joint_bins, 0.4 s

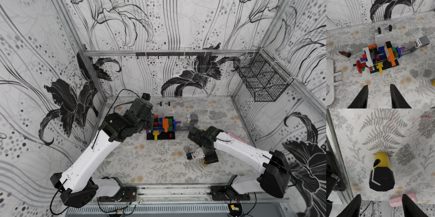R joints 44 81 62 -80 11 -53, 160 -196 126, 4 -25 -97, 99 14 0, 64. L joints -42 76 99 -72 -17 -21, 263 132 359, 68 -19 -70, -27 -96 0, 32. Camera -129 58 895, 64 0 -77, -1 -100 -1

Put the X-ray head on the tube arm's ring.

123 126 111 144 129 123 173 128 128 128 128 127 128 88
